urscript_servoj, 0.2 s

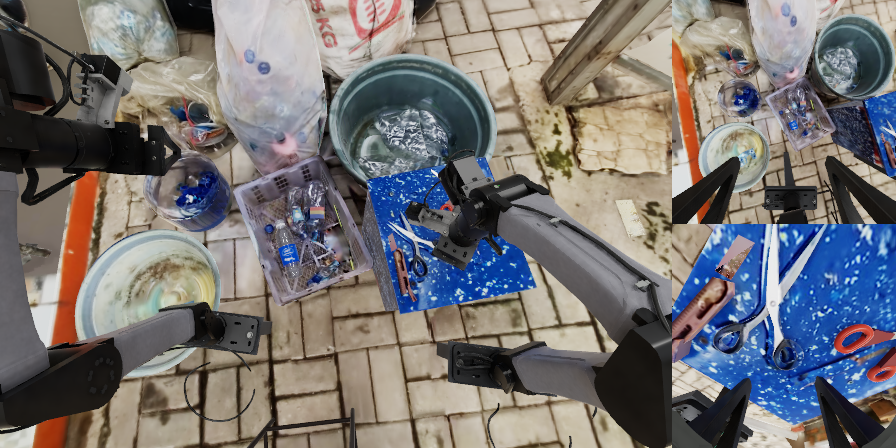R joints 26 92 60 -58 1 -40, 238 -190 50, -1 -1 -100, 92 -40 -1, 71. L joints 13 76 98 -84 8 10, 273 353 297, 46 -2 -89, 2 -100 3, 92. Camera 55 0 713, 29 9 -95, 12 -99 -6
servoj([0.4561, 1.6109, 1.0491, -1.0155, 0.0168, -0.7046]) # right
rq_move(57) # right
servoj([0.2232, 1.3263, 1.7072, -1.4707, 0.1333, 0.1736]) # left
rq_move(0) # left

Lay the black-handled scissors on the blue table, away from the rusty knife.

servoj([0.4529, 1.6100, 1.0601, -1.0191, 0.0118, -0.7132]) # right
